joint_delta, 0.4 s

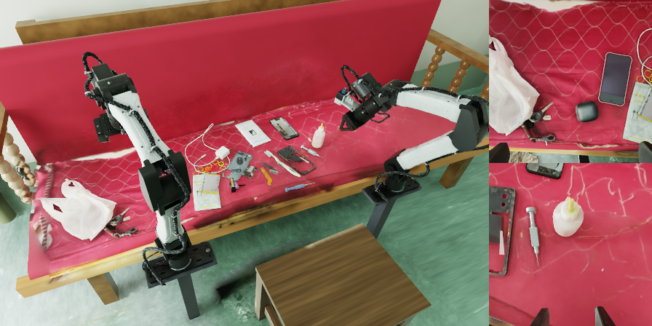R joints 20 56 47 -51 1 2, 233 -319 158, 49 16 -86, 31 -95 0, 34. L joints 13 77 99 -83 5 11, 276 449 320, 49 2 -87, 2 -100 -2, 94. Camera -549 413 925, 67 -27 -69, -38 -93 0

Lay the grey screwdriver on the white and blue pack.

R589539386716535544499
